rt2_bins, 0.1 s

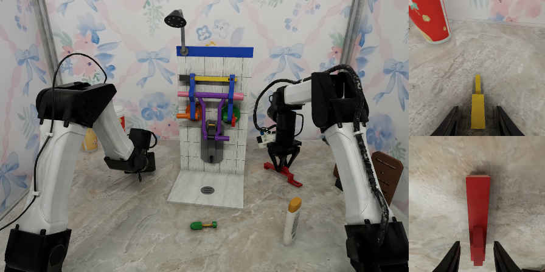R 438 -272 41, -6 -4 -100, 54 -84 0, 40. L 510 228 17, 85 16 -50, 18 -98 0, 44. Camera -317 18 484, 92 -2 -40, -2 -100 1

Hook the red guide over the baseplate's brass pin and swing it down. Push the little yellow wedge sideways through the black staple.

0 128 128 128 128 128 128 145 128 128 128 128 128 128 133
